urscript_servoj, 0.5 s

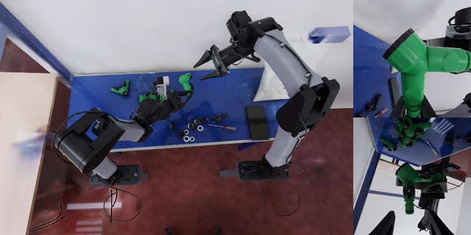R joints 19 114 110 -76 -57 83, 340 -41 243, -19 83 -53, -89 -37 -26, 47. L joints -41 99 26 72 18 -76, 289 -6 170, 51 -86 -2, -20 -15 97, 20. Camera -19 53 802, 32 -1 -95, -3 -100 0
servoj([0.3312, 1.9962, 1.9157, -1.3179, -0.9899, 1.4521]) # right
rq_move(125) # right
servoj([-0.7147, 1.7302, 0.4612, 1.2629, 0.3186, -1.3239]) # left
rq_move(200) # left

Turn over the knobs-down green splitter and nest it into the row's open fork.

servoj([0.3362, 2.0104, 1.9289, -1.3262, -0.9929, 1.4350]) # right
servoj([-0.7144, 1.7248, 0.4605, 1.2582, 0.3197, -1.3244]) # left
rq_move(255) # left
